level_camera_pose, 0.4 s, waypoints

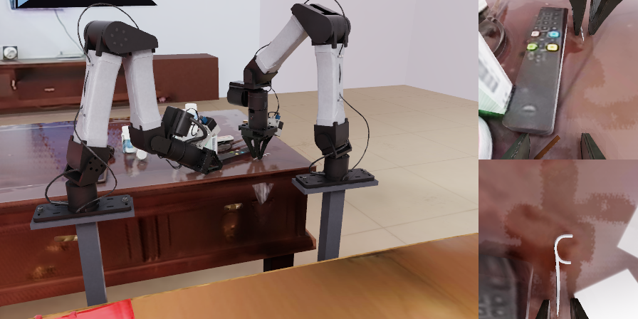R 56 411 1181, 0 100 -1, 77 -1 -64, 18. L -71 411 1101, 61 49 63, 72 0 -69, 41. Camera 424, 0 34 94, 100 0 0
R514603545500600499577499436018 L482603525561549563572500431041

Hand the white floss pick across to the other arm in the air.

R514603545500600499576499435008 L482605524560551562572500431030
